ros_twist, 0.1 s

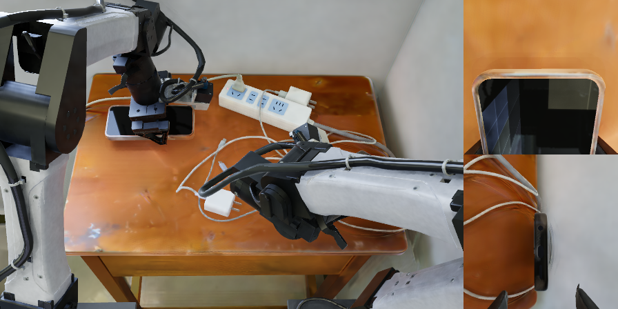R 206 -221 99, 51 -68 -53, -2 -63 78, 55. L 393 105 20, 0 -17 -98, -100 -1 0, 79. Camera -114 -1 699, 54 -3 -84, -2 -100 3

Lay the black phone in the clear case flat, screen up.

right_twist: {linear: {x: 0.000, y: 0.000, z: 0.000}, angular: {x: 0.00, y: 0.00, z: 0.00}}
right_gripper: {position: 0.055}
left_twist: {linear: {x: 0.002, y: 0.000, z: -0.029}, angular: {x: 0.00, y: 0.00, z: 0.00}}
left_gripper: {position: 0.075}
